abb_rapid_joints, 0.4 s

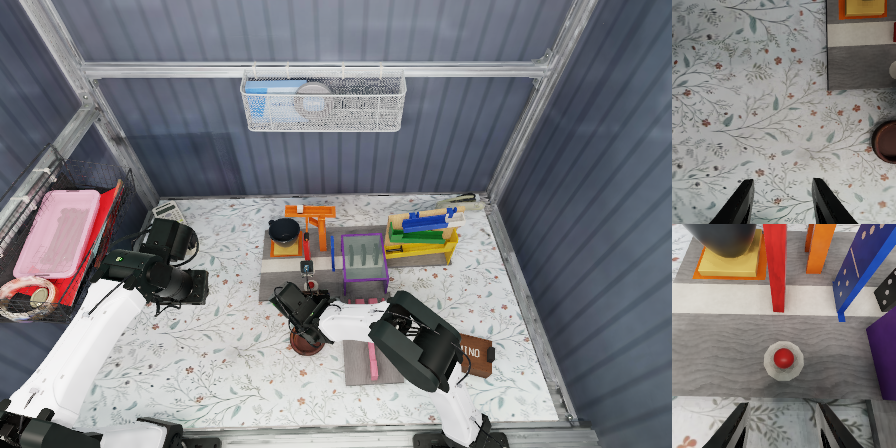R joints 54 119 71 -7 36 39, 355 22 50, 75 3 -66, 4 -100 0, 45. L joints -12 76 75 -69 -6 -9, 280 260 216, 36 2 -93, -2 -100 -2, 39. Camera -113 -45 925, 63 0 -78, -2 -100 -1
T_ROB_R: MoveAbsJ [54.2,119.0,70.6,-7.0,36.2,39.0], vmax, fine, tool0;
T_ROB_R: g_MoveTo 44.6;
T_ROB_L: MoveAbsJ [-12.4,76.4,74.9,-69.0,-6.4,-9.2], vmax, fine, tool0;
T_ROB_L: g_MoveTo 39.3;

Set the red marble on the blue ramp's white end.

T_ROB_R: MoveAbsJ [54.1,119.7,71.6,-6.2,37.2,38.8], vmax, fine, tool0;
T_ROB_L: MoveAbsJ [-8.4,73.7,74.1,-73.4,-4.3,-5.9], vmax, fine, tool0;
T_ROB_L: g_MoveTo 39.7;
